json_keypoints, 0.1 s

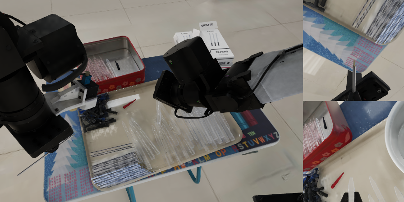R 293 -20 75, 62 38 -68, -9 -83 -55, 9. L 118 198 131, 0 1 -100, -71 -70 0, 2. Camera -72 42 491, 63 -7 -78, -7 -100 4
{"right": {"points": [218.2, -65.5, 157.1, 294.2, -8.0, 82.8, 291.6, -31.8, 67.2]}, "left": {"points": [118.7, 197.5, 251.0, 110.7, 190.8, 131.0, 126.1, 205.9, 131.1]}}

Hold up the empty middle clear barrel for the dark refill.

{"right": {"points": [231.6, -55.3, 173.1, 318.0, 7.1, 117.0, 315.6, -6.1, 102.2]}, "left": {"points": [119.0, 197.4, 251.1, 111.4, 191.2, 131.1, 125.7, 205.2, 131.1]}}
